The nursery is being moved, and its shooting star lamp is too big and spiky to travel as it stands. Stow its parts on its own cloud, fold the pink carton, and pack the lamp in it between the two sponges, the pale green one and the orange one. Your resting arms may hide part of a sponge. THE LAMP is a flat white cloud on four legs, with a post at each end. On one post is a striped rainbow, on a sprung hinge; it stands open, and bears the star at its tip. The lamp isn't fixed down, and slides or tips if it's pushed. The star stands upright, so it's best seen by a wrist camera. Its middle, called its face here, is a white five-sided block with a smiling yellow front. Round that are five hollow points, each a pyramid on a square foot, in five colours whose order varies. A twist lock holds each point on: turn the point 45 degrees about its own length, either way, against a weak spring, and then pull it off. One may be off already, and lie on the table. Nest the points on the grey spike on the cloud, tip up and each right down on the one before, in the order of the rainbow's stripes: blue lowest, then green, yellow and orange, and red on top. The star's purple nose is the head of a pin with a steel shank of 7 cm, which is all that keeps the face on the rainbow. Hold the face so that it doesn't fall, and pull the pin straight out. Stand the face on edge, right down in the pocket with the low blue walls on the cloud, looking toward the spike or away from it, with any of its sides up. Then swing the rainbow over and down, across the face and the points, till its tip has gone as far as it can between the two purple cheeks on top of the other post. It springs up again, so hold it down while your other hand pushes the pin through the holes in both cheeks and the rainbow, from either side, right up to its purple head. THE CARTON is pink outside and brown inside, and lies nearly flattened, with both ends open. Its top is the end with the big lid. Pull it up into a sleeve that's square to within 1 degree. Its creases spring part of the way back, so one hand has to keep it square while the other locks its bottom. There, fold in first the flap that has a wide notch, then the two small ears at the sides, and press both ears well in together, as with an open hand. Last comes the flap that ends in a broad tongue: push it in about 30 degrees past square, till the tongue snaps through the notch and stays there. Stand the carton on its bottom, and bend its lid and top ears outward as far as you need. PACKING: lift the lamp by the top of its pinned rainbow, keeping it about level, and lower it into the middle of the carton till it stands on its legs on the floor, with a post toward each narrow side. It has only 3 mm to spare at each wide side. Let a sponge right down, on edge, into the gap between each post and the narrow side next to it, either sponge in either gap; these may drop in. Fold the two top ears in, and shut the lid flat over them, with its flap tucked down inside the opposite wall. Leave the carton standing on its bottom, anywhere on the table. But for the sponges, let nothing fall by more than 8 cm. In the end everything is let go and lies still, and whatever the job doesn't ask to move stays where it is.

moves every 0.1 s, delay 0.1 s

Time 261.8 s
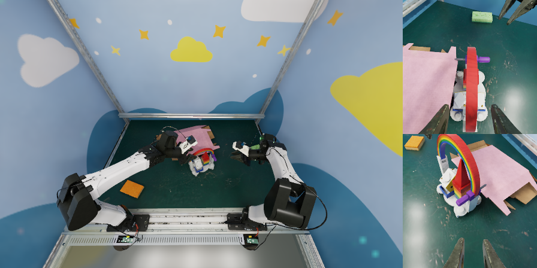C550 R546659343423556531530490595020 L494655341574559532541497409050

R493499488491501508500 L502474504507500494500
R494500489492501506500 L502477504506500495500
R496501492493500505500 L502479503505501495500
R497502494494500503500 L502479503505501495500
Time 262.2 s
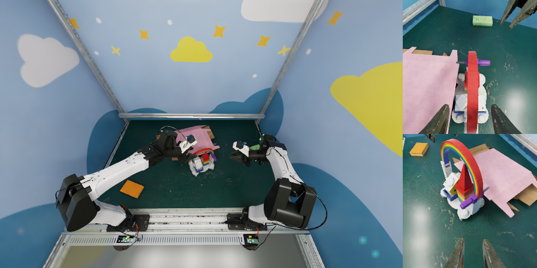C550 R545658342421554529531494595020 L494654341575558532541498409050

R498503495495500503500 L502479503505500495500
R498503496496500502500 L502479503505500495500
R498503497497500502500 L502480503505500496500
R498503497497500502500 L502480503505500496500
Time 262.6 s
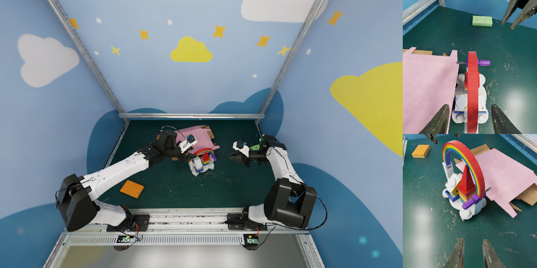C550 R545658341421554528531496595020 L494654341575557532541498409050

R498503497497500502500 L510482504506500495500
R498503497497500502500 L518484506506501494500
R498503497497500502500 L523487508506500494500
R499503497497500502500 L525493510506500495500
R499503497497500502500 L519493510505499496500
R499503497497500501500 L515493511504498496500
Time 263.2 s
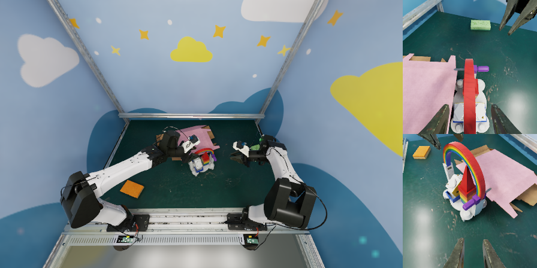C550 R544658341420553527531497595020 L499655342577555532539499408050

R500502498 L514490512504497496500
R500502498 L515491511504498496500
R500502498 L513491509504498496500
R500502499 L511491508503498496500
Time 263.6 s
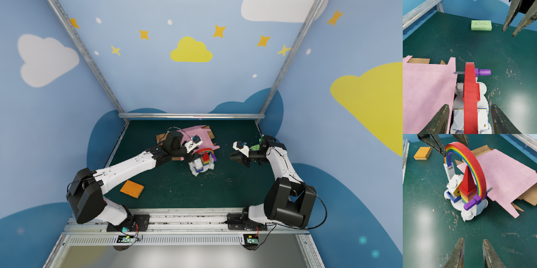C550 R544659341420553527531498595020 L501657344577555533539500408050

R500502499 L511491508503498496500
R500502499 L512493508503498497500
R500502499 L513494509503498497500
R500502499 L511492508503498497500
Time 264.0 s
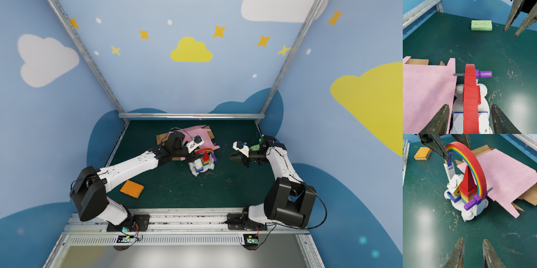C550 R544659341420553527531498595020 L503658344577555533539500408050

R500502499 L509489508503498496500
R500502499 L507487507503498496500
R500502499 L507487506503498496500
L506488506503498496500
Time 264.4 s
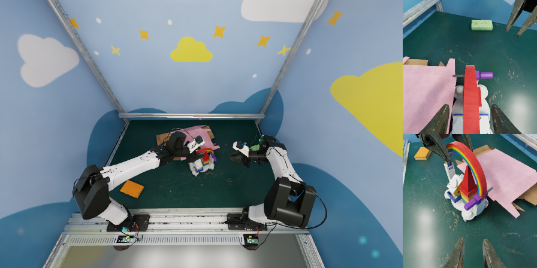C550 R544659341420553527531499595020 L504659345577554533539500408050

L506488505503498497500
L506489505503498497500
L506489505502498497500
L506489505502498497500
L506489505502498497500
L506489505502498497500
L505490505502498497500
L505489505502498497500
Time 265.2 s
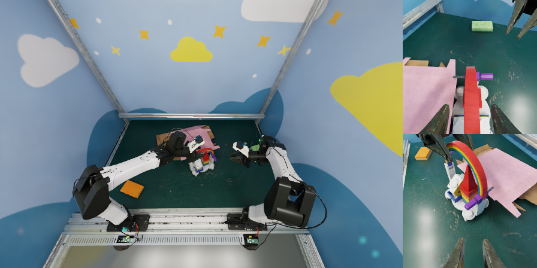C550 R544659340420553526531499595020 L504658345577554534540500408050

L505491504502499497500
L504492504502499498500
L504492503502499498500
L504493503502499498500
L504493503502499498500
L504493503502499498500
L504493503502499498500
L504493503502499498500
L503493503502499498500
L503494503
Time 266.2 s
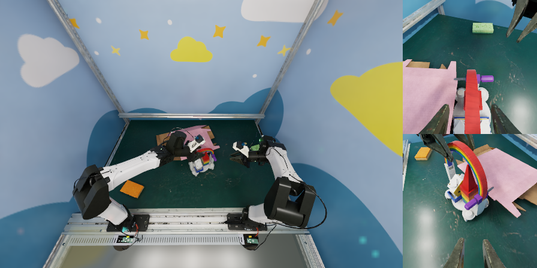C550 R544659340420553526531499595020 L505657346578553535540501408050

L502495503
L501497502
L501497502
L501498501
